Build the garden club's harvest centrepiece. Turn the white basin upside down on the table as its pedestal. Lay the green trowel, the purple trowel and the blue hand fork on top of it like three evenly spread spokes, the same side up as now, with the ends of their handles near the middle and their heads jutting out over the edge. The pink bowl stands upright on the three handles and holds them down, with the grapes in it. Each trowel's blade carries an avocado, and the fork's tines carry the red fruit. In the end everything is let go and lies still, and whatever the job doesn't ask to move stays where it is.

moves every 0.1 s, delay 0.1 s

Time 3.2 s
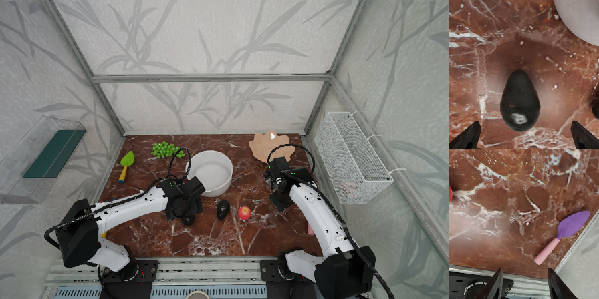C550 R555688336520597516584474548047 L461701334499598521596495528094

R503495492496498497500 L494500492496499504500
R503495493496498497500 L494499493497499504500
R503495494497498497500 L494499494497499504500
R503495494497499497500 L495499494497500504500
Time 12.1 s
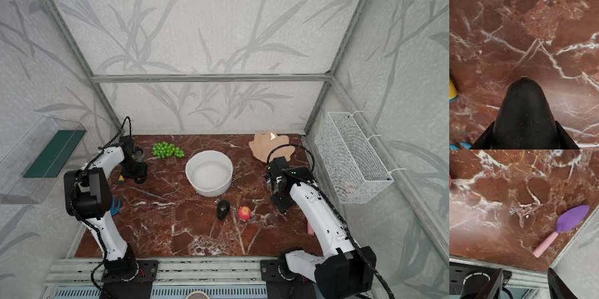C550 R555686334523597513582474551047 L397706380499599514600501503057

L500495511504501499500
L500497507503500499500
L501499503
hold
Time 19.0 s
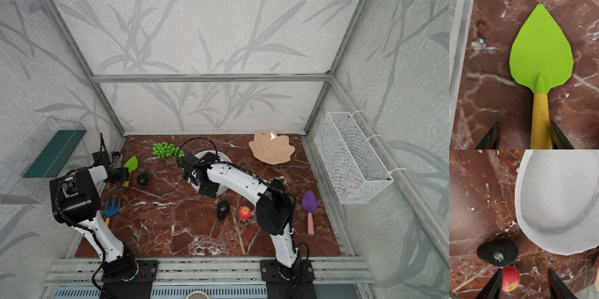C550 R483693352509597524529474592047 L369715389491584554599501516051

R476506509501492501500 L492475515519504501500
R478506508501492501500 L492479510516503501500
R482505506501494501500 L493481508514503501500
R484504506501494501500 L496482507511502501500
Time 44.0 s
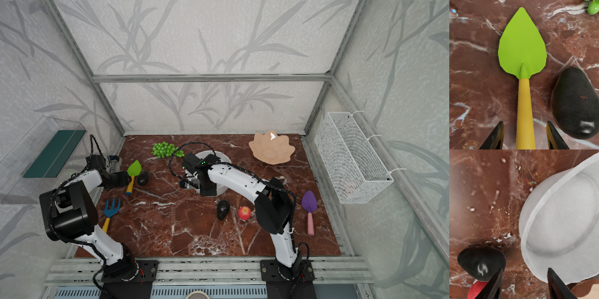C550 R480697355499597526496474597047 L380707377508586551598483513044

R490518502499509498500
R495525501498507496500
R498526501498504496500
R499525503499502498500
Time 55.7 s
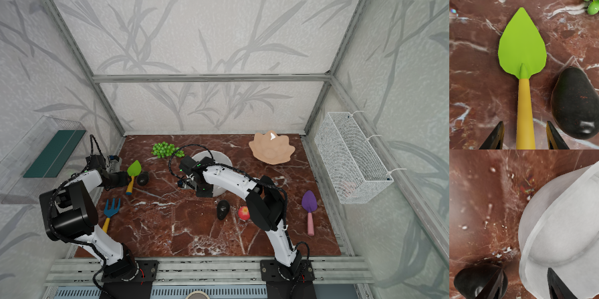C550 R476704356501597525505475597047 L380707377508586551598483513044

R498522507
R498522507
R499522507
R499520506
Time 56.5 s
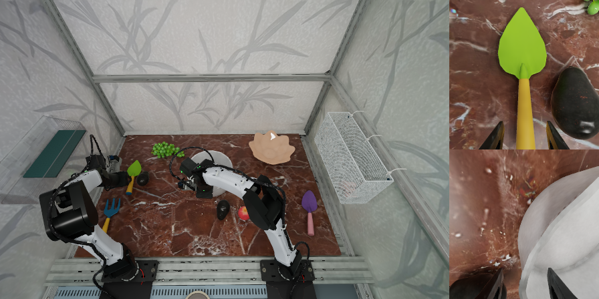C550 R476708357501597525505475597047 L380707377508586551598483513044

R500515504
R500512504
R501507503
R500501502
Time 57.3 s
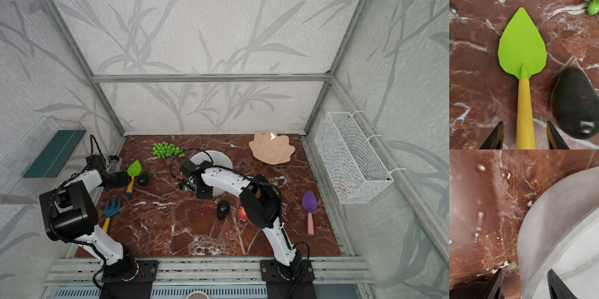C550 R476712358503597524505475597047 L380707377508586551598483513044

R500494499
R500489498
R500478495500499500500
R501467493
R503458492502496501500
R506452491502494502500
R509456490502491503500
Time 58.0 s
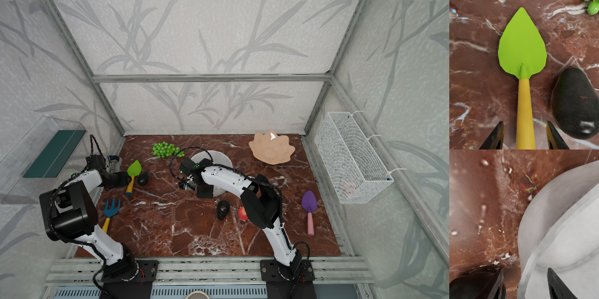C550 R478709357505597523505477597047 L380707377508586551598483513044

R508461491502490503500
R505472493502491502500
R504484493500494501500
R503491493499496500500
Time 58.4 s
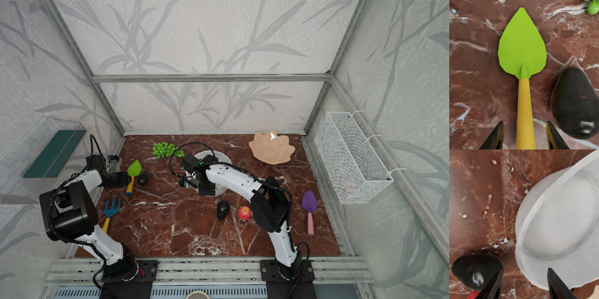C550 R479700356501596526499474596047 L380707377508586551598483513044

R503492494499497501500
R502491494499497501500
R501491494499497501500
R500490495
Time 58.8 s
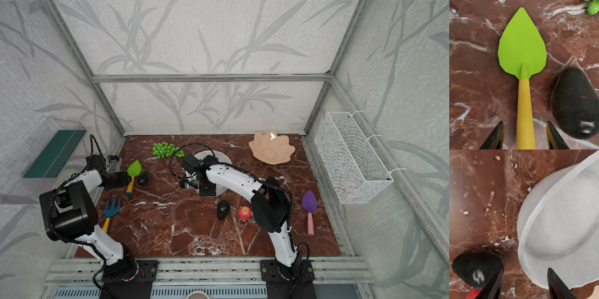C550 R480700356502597526497475597047 L380707377508586551598483513044

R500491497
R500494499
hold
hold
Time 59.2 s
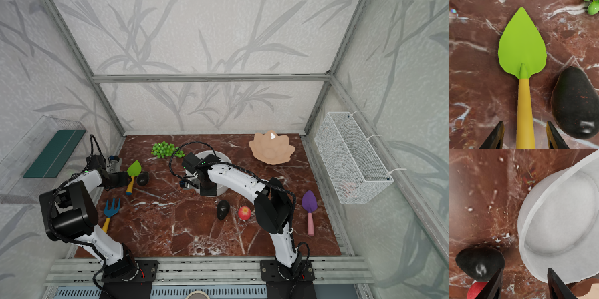C550 R480697355500597526496474597047 L380707377508586551598483513044

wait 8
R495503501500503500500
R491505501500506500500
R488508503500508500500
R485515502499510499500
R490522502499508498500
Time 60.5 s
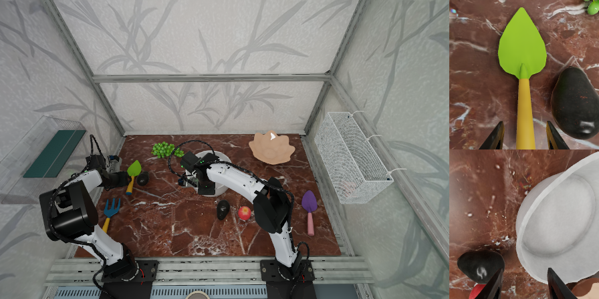C550 R478697356499597526500474597047 L380707377508586551598483513044

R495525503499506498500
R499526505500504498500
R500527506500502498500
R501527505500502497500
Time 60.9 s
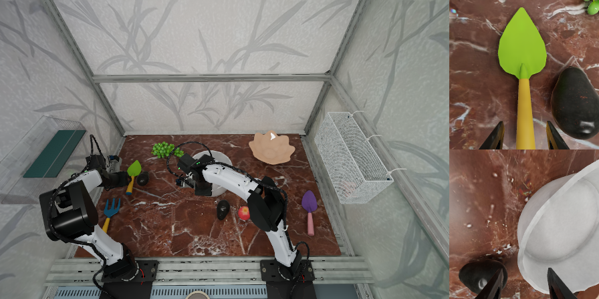C550 R475700356500597525504475597047 L380707377508586551598483513044

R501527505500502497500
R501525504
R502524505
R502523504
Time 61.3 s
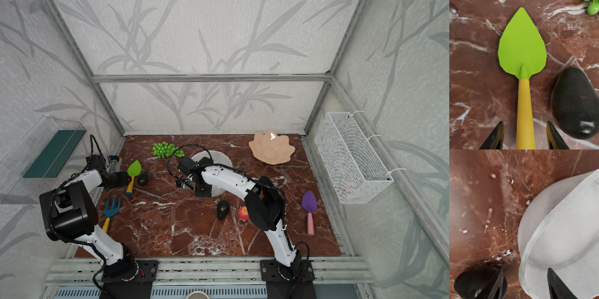C550 R475704357500597525504475597047 L380707377508586551598483513044

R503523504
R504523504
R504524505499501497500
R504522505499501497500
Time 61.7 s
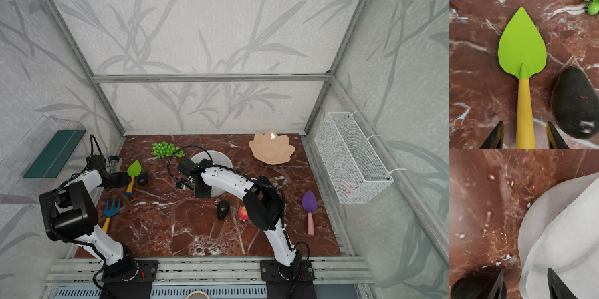C550 R474707357500597526505474597047 L380707377508586551598483513044

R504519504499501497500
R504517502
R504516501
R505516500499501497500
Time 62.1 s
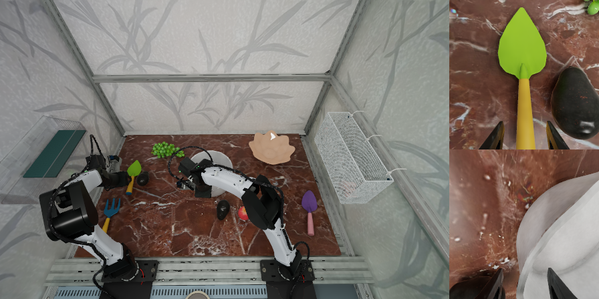C550 R474708358500597526505474596047 L380707377508586551598483513044

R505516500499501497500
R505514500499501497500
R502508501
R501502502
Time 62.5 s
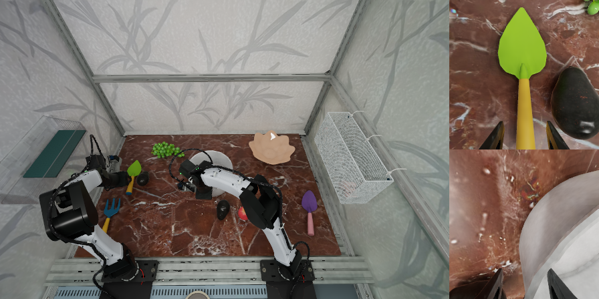C550 R475712358502597524505476597047 L380707377508586551598483513044

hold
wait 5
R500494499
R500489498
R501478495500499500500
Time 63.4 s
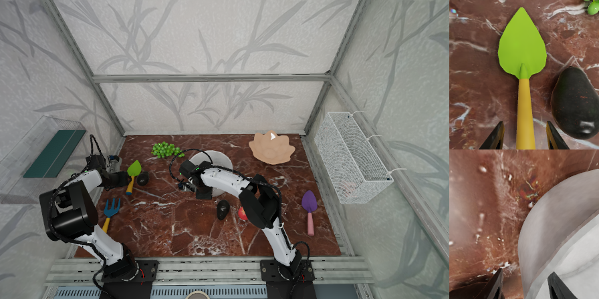C550 R476712358503597525505475597047 L380707377508586551598483513044

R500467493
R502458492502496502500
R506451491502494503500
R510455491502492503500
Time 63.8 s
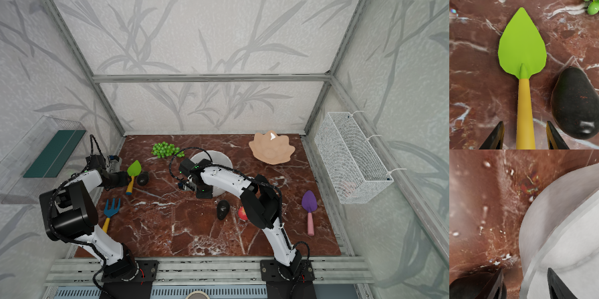C550 R477708357504597524504476597047 L380707377508586551598483513044

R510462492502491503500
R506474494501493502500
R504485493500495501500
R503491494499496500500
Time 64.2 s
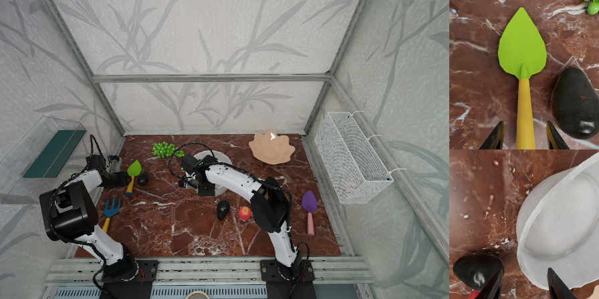C550 R479700356501596526499474596047 L380707377508586551598483513044

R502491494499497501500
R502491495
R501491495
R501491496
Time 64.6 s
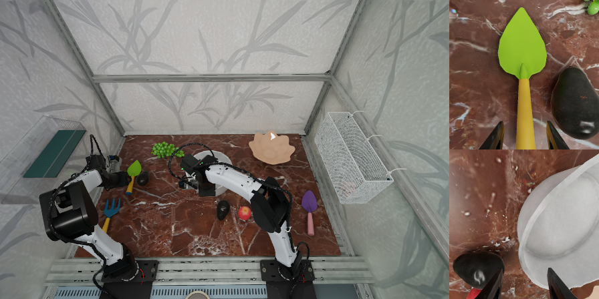C550 R479700355502597526497474597047 L380707377508586551598483513044

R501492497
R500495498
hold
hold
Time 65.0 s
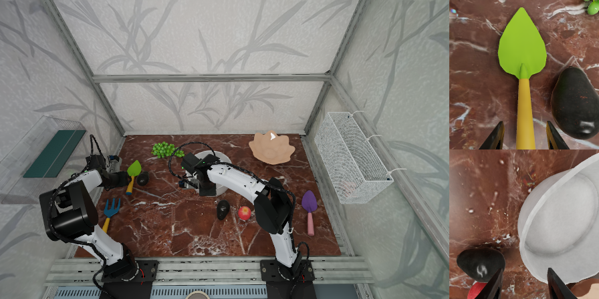C550 R480697354500597526496474596047 L380707377508586551598483513044

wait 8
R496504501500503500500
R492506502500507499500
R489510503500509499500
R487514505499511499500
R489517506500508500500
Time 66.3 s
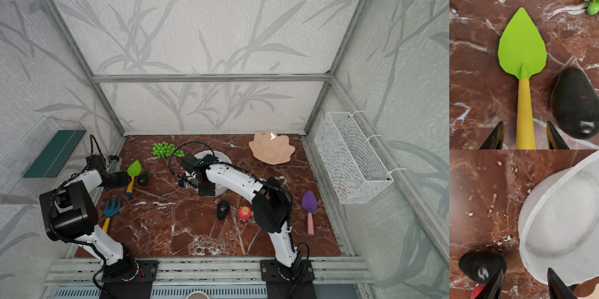C550 R479699355501597525501475597047 L380707377508586551598483513044

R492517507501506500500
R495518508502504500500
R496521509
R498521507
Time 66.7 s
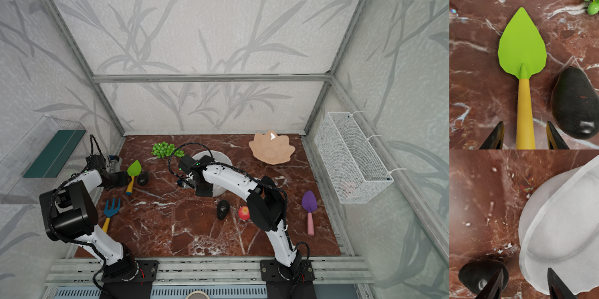C550 R477702356502597524505475597047 L380707377508586551598483513044

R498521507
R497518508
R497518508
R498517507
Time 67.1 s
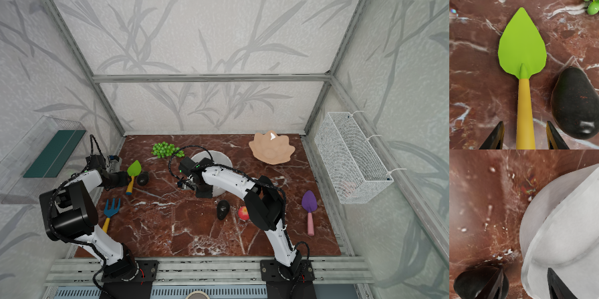C550 R476706356502597525506475597047 L380707377508586551598483513044

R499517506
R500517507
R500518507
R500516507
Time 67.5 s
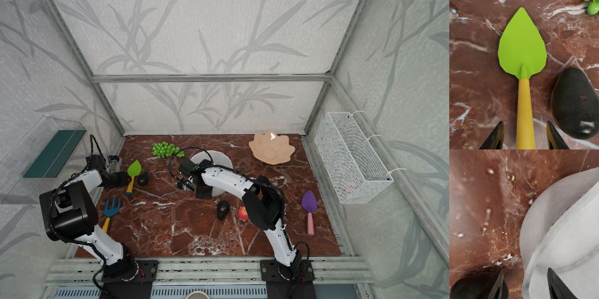C550 R476708357502597525506475597047 L380707377508586551598483513044

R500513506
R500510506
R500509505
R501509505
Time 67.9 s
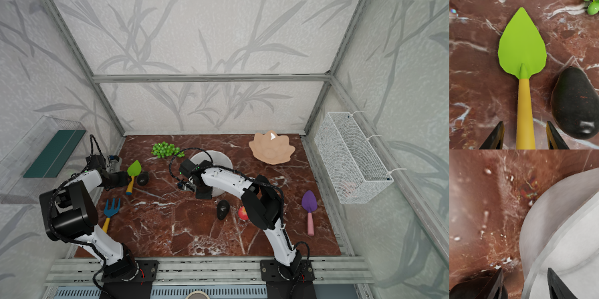C550 R475710357502597525506475597047 L380707377508586551598483513044

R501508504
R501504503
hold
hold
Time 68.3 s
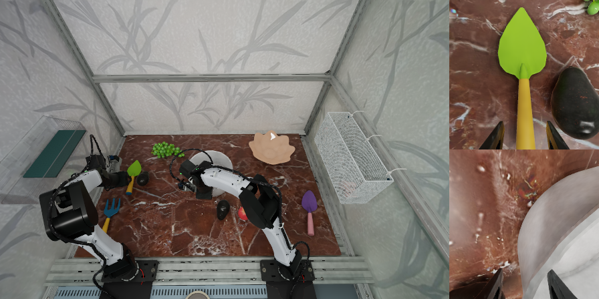C550 R476712358503597525506475597047 L380707377508586551598483513044

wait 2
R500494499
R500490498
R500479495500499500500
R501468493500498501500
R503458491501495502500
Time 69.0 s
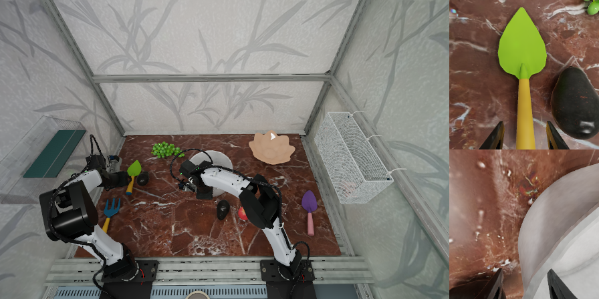C550 R477712358504597524506475597047 L380707377508586551598483513044

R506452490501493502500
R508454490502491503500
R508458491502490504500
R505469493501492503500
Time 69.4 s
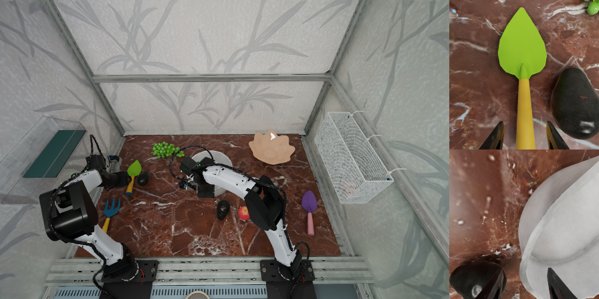C550 R479704356504597525502475597047 L380707377508586551598483513044

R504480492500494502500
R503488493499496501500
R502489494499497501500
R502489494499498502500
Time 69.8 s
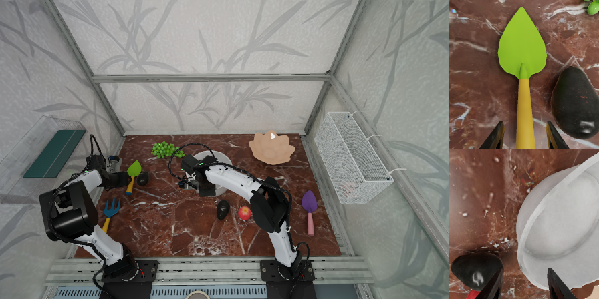C550 R479700356502596526497474596047 L380707377508586551598483513044

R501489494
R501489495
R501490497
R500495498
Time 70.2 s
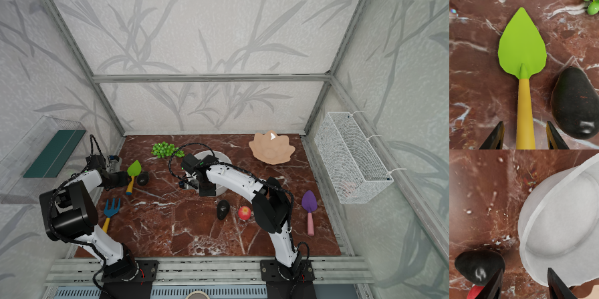C550 R480698355501597526496474597047 L380707377508586551598483513044

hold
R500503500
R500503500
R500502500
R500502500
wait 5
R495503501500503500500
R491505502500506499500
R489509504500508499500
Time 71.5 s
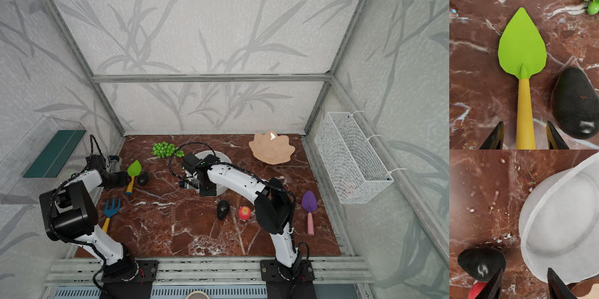C550 R480697354500597525497475597047 L380707377508586551598483513044

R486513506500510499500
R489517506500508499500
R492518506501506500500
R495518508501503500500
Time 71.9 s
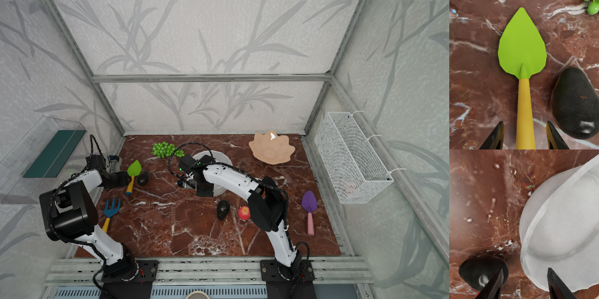C550 R477701355503597524504476597047 L380707377508586551598483513044

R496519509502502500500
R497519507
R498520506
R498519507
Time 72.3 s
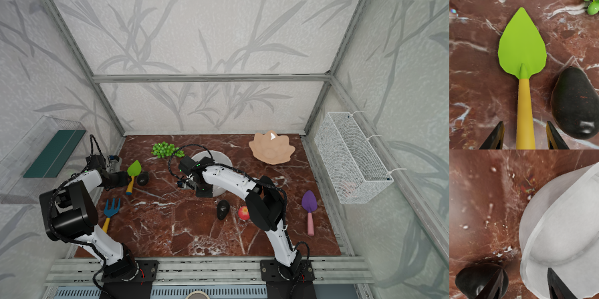C550 R476704356502597525505475597047 L380707377508586551598483513044

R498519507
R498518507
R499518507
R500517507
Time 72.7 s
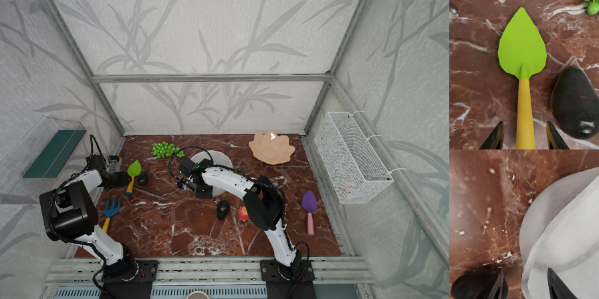C550 R476707357501597525505475597047 L380707377508586551598483513044

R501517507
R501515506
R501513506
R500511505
